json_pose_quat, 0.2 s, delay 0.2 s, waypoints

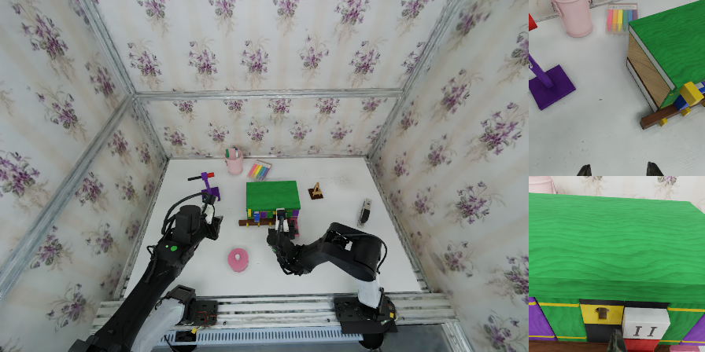R 326 -28 73, 97 2 -25, 4 -100 4, 0. L 278 214 177, 76 -29 -59, -35 -94 0, 39. Camera -118 48 884, 64 -2 -77, -2 -100 0
{"right": {"position": [0.326, -0.028, 0.073], "rotation": [0.005, 0.789, 0.027, 0.614], "gripper": 0.000}, "left": {"position": [0.278, 0.214, 0.177], "rotation": [0.083, 0.876, -0.158, 0.448], "gripper": 0.039}}

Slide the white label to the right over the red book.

{"right": {"position": [0.328, -0.034, 0.085], "rotation": [0.006, 0.780, 0.008, 0.625]}, "left": {"position": [0.279, 0.214, 0.176], "rotation": [0.082, 0.878, -0.154, 0.446], "gripper": 0.040}}
